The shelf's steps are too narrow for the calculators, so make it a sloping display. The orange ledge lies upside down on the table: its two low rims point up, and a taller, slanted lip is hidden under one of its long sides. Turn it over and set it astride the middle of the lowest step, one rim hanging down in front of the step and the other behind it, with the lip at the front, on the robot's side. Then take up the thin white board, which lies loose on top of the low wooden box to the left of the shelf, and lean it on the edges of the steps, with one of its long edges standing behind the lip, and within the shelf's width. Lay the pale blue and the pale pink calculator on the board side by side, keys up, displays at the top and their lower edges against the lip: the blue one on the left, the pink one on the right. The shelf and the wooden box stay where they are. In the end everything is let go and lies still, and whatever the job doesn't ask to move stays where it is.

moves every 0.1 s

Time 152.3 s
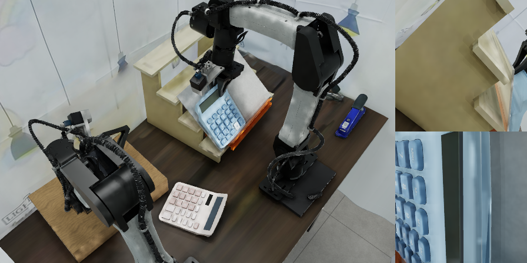C551 R514679431490598484422502563030 L455679402555503584556425465014

R502503500500499499520
R502500496
R502500494
R502499494
R499495496498500502500
R496491497499499503500
R494482498503499508500
R493473499507499513500
R493460504513504518500
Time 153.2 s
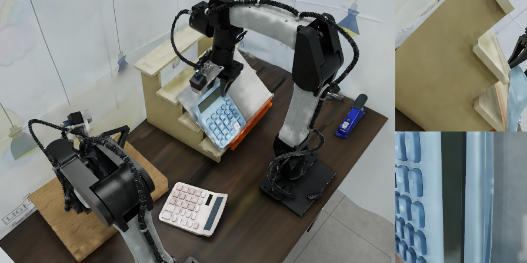C551 R514677431488598487422498562040 L455679402555503584556425465014

R492450510518509523500
R488450488519509525500
R484454466519508526500
R484474441514503525500
R486493430509502522500
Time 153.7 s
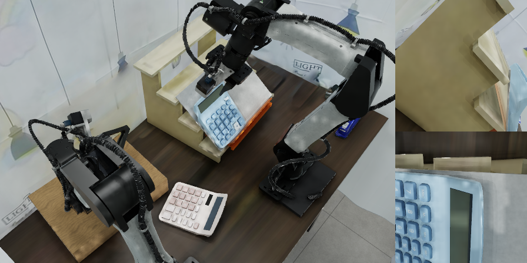C551 R512664416462592507426465557040 L455679402555503584556425465014

R486514434503502519500
R481524438500503518500
R479531442498504519500
R477531441496504521500
R478530440494504522500
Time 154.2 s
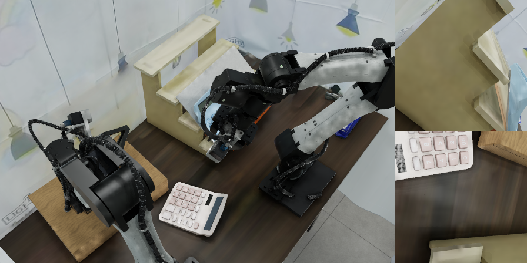C551 R512682385453588500420458543040 L455679402555503584557425465014

R478529437491503523500
R484530438490502521500
R489530439489501519500
R493526449491501516500
R495523456492501513500
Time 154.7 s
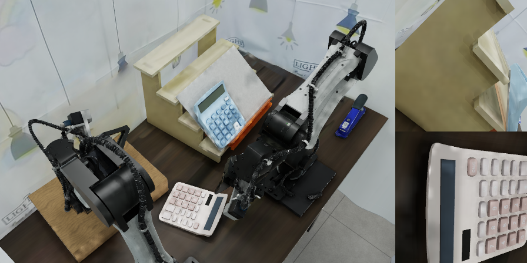C551 R517702362446584491418451531040 L455679402555503584557425465014

R493513470493502511500
R492505478493503510500
R488494485492505510500
R487492490493505508500
R488492493494505507500
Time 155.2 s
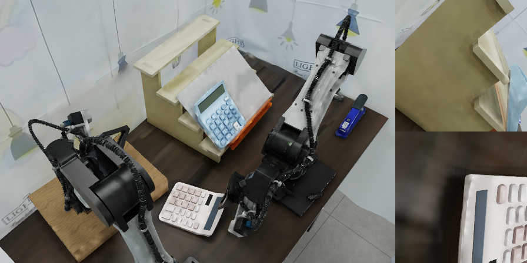C551 R518707356444582489419449530040 L455679402555503584557425465014

R489492495495504506500
R490492495495504506500
R490492496495504506500
R492493496496503505500
R494495497497502504500
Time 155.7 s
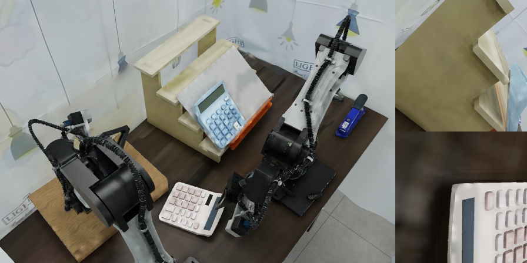C551 R516706355440579488422447533040 L455679402555503584557425465014

R497497499498501502500
hold
hold
hold
R493502494497499502500
R485505488495498504500
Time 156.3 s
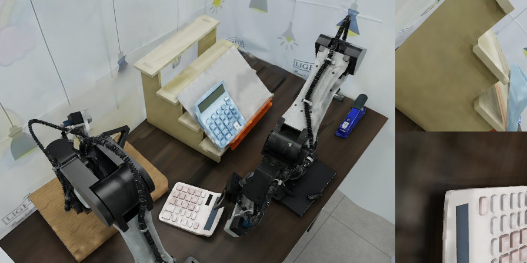C551 R514705355438578487424446535040 L455679402555503584557425465014

R482511489496498503500
R481516490499497501500
R484518492500497500500
R487519493500497499500
R491518496501497498500
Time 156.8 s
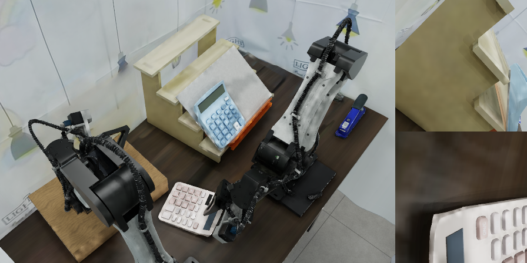C551 R508712354437577489426444537040 L455679402555503584557425465014

R494518498501497497500
R496512497501497497500
R499508496500497498500
R500504496500496498500
R501504496500496498500
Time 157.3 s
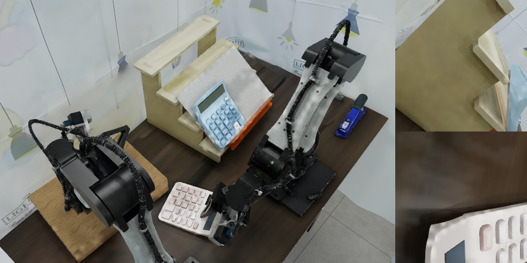C551 R507715354437577489426444537040 L455679402555503584557425465014

R502505497501497497500
R502505498501497497500
R502504499501498498500
R501502499
hold
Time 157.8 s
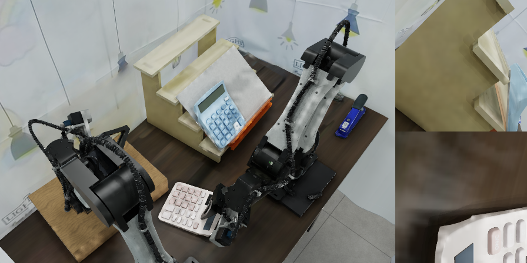C551 R507716353439578488424445535040 L455679402555503584557425465014

hold
hold
hold
hold
R499499500500500500460
R499499500500500500460
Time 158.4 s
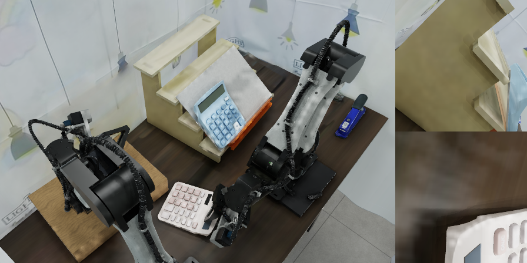C551 R507716353439578488424445534019 L455679402555503584557425465014

R499499500500500500481
R501501501500500499481
R501501501500500499481
R509498505503500496490
R517496510506501493490
R521484508507500493490
R523475507507499493490
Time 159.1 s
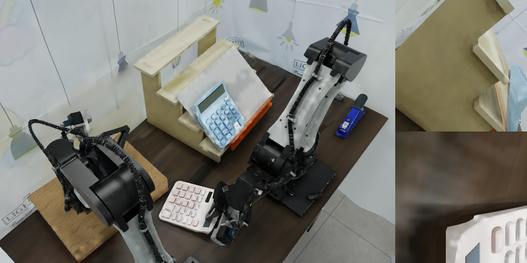C551 R509712354440579489422446533018 L455679402555503584557425465014

R519462509503506495490
R512450514500513497490
R503432518493525503490
R498418520488533508490
R497413526485539511490
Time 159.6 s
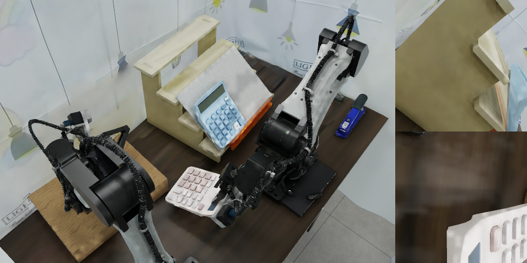C551 R511691355440579493430451552017 L455679402555503584557425465014

R497413533483543511490
R498418541483545512490
R500421546482545512490
R501427553483545513490
R501431559483545513490
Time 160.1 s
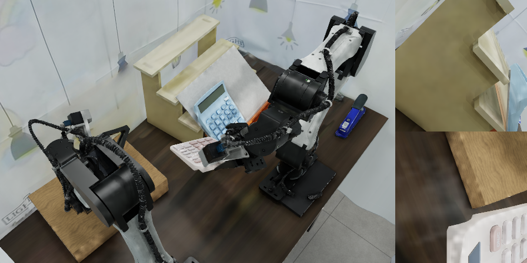C551 R509661363431572505471466589017 L455679402555503584557425465014

R500440568484546513490
R502447572485546513490
R505458574486546513490
R508464574486546513490
R512471574486546513490
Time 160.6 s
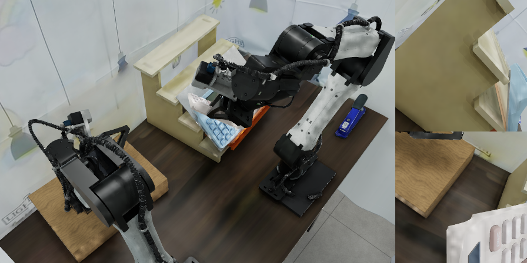C551 R507646388434568531530487594017 L455679402555503584557425465014

R515475572487546512490
R520482566486544512490
R523487560485543512490
R527493554485542511490
R529496550484541511490
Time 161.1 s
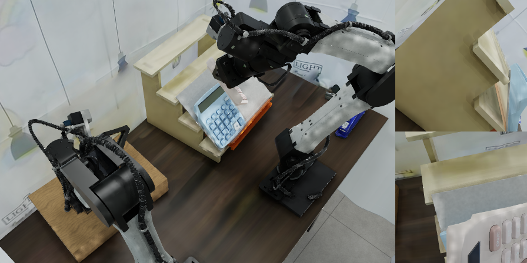C551 R513644415455571554581507559017 L455679402555503584557425465014

R532500546484541512490
R533504542484541511490
R533508538484540511490
R532512536484540510490
R534515535484540509490
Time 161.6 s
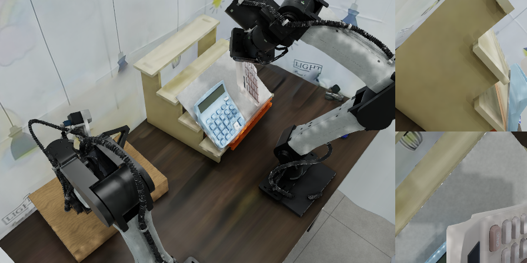C551 R527647434480579558597525500017 L455679402555503584557425465014

R533519533483540508490
R534519532484539506490
R534518531485538505490
R526518530487532501490
R519515528489526499490
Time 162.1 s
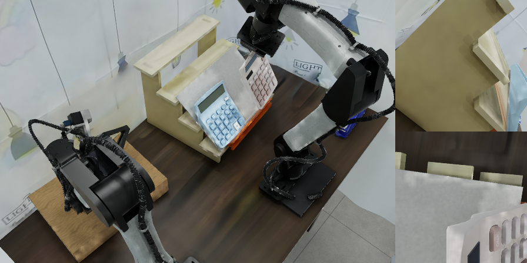C551 R540658450505591542582521447017 L455679402555503584557425465014

R501516524491515495490
R491519520491508492490
R489514513493503492490
R492507509496501493490
R498497504500501495490
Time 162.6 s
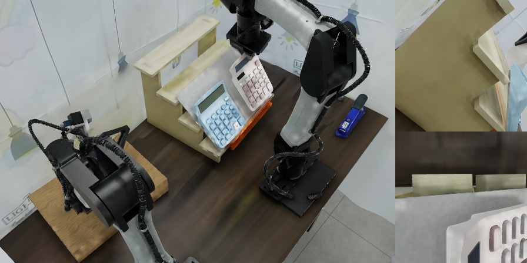C551 R537668457514595528578507438017 L455679402555503584557425465014

R501491501503501496490
R503490500503501497490
R504491500503501496490
R504491500503501496490
R505491500503501496490
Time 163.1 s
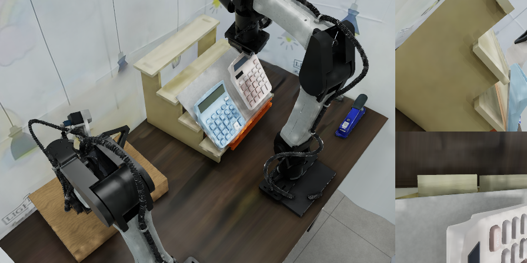C551 R536667458514594530578508437017 L455679402555503584557425465014

R505493499502500497490
R505496498500500497490
R504498497
R503499497
R501500498
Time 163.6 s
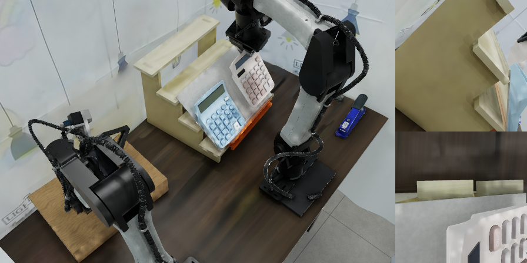C551 R537665458517594531578507437017 L455679402555503584557425465014

hold
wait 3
R495506504502500501490
R491511508503500502490
R490521507501500501490
R491530505499500500490
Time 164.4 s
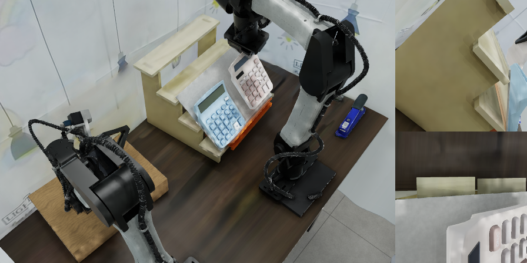C551 R536668457517594530578506438017 L455679402555503584557425465014

R493530504498500498490
R495528504498501497490
R497523504499501497490
R499521503499501497490
R500515503
